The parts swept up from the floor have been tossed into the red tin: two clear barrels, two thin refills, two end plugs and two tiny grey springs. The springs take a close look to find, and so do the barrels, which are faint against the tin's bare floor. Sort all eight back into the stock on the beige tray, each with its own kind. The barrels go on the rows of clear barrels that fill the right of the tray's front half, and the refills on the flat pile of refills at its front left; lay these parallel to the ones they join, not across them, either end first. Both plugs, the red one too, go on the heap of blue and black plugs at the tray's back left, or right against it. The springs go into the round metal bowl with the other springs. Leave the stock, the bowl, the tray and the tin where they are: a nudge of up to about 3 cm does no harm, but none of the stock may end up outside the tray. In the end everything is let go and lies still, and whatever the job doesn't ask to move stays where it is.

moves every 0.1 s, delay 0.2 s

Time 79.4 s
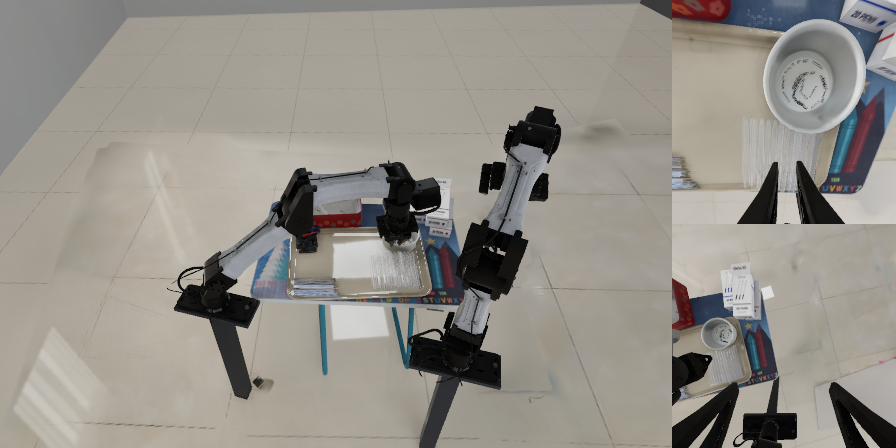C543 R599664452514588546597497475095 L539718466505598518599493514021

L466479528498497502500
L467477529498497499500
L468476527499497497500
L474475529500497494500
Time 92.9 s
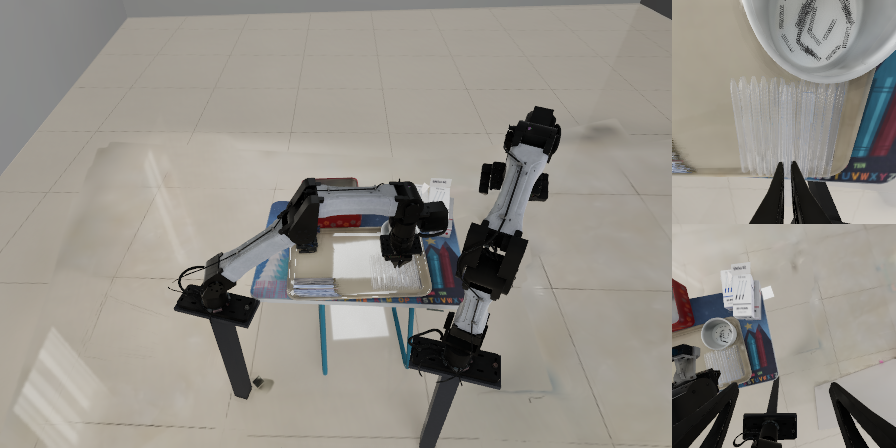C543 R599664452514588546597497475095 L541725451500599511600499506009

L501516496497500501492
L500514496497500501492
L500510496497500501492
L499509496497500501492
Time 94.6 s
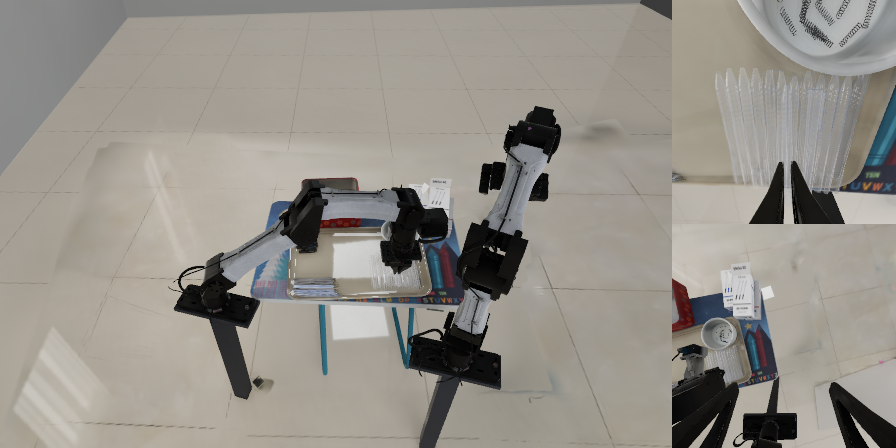C543 R599664452514588546597497475095 L541731450498600508600501505009

L500498500
L500498500
L500498500
L500498500
L500498500
L500497500500500500514
L500497500500500500506
L500487500501500498500
L500476500501500496500
L493460509502495494500
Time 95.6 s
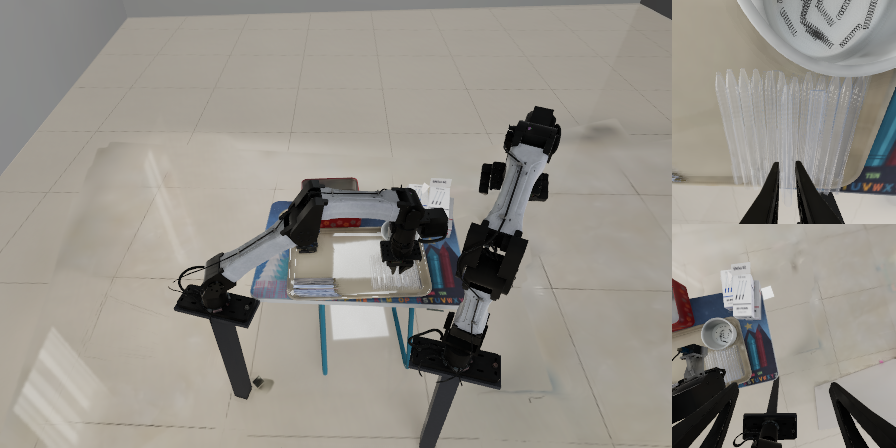C543 R599664452514588546597497475095 L541731450498600508600501505016

L486445518503491493500
L479446529503487495500
L474455537503486497500
L469471539503485502500
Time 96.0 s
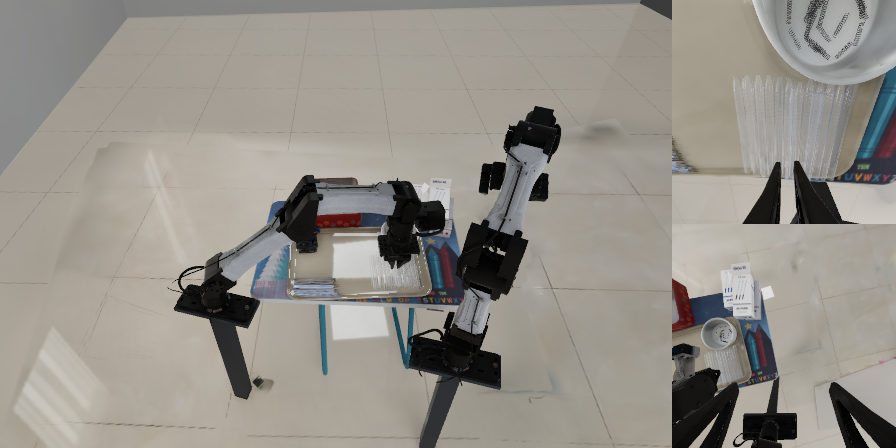C543 R599664452514588546597497475095 L539724452501600509600498508015

L475486526502490504500
L475490524502490503505
L474490526503490501505
L471487532503488499500
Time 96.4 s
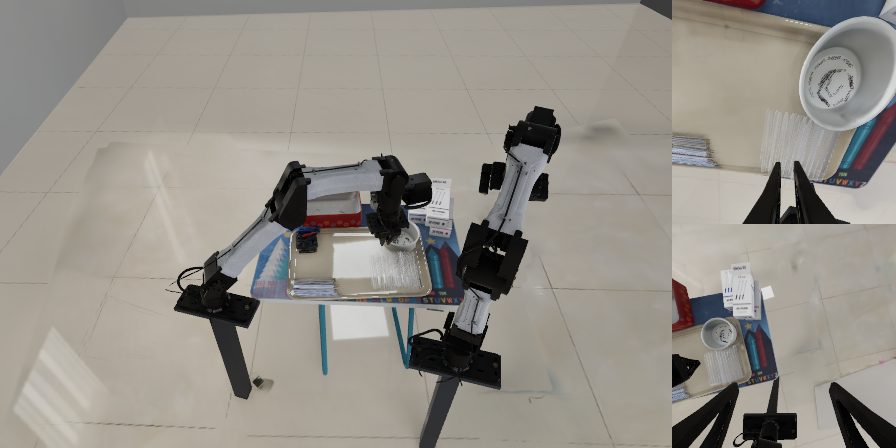C543 R599664452514588546597497475095 L532716464500600510598498522016

L482482529504490496500
L484482532505490495500
L483485532506490496500
L478489534505489497500
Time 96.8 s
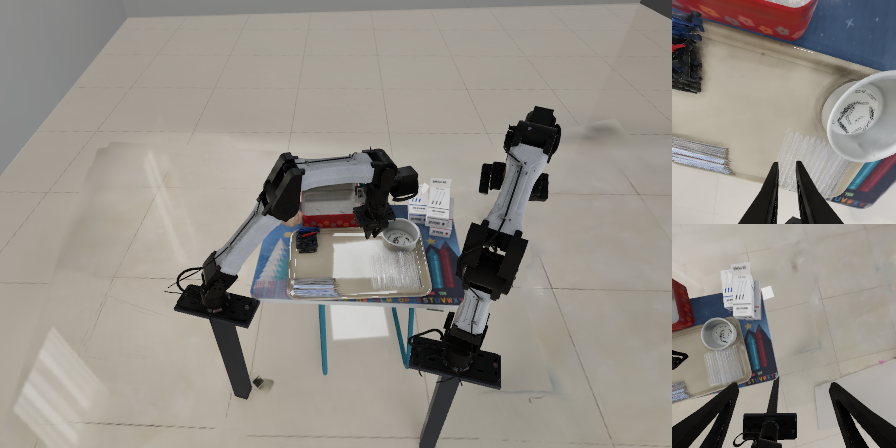C543 R599664452514588546597497475095 L523716472495599509595502532019

L484489527505491497500
L483488531505490496500
L482487532505490496500
L477488536505488497500
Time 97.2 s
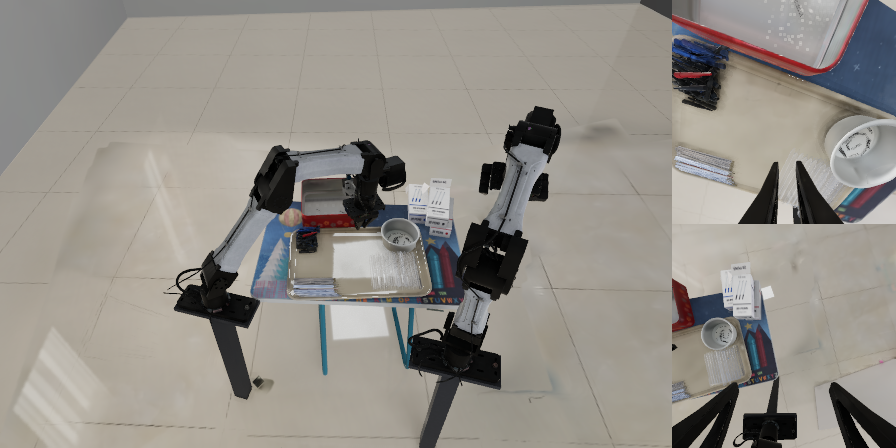C543 R599664452514588546597497475095 L516716481494599510591501541019

L483487529505491497500
L481488530505490497500
L480488531505490498500
L477488535505489498500
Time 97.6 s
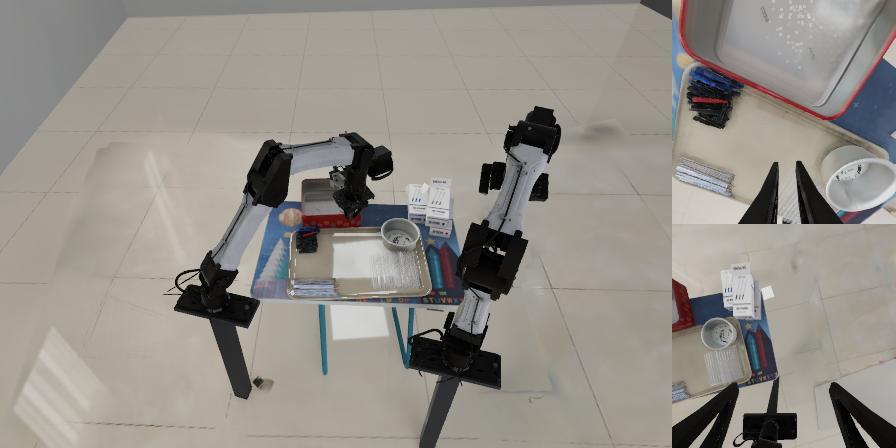C543 R599664452514588546597497475095 L509716491494599511586500550019

L482488529505491498500
L481489531506491498500
L480490531506490498500
L477491535505489498500
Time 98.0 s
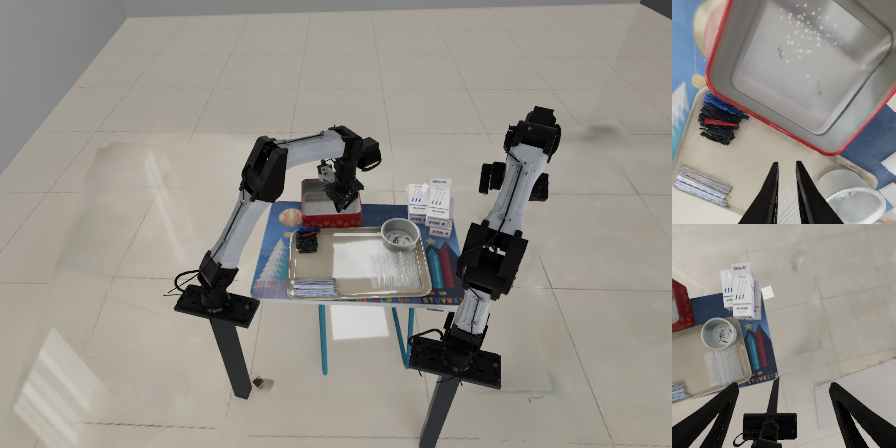C543 R599664452514588546597497475095 L502716500493599511581499559019

L482492528505491498500
L480496530505490499500
L482501531505490499500
L479506535505489499500
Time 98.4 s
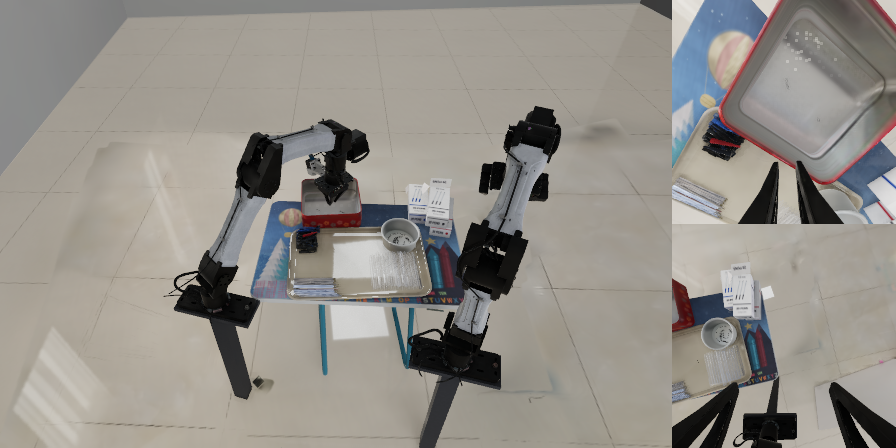C543 R599664452514588546597497475095 L495716509492599512574498567019

L485507528504491500500
L486517526503491500500
L490525521502492501500
L491530518502492501500
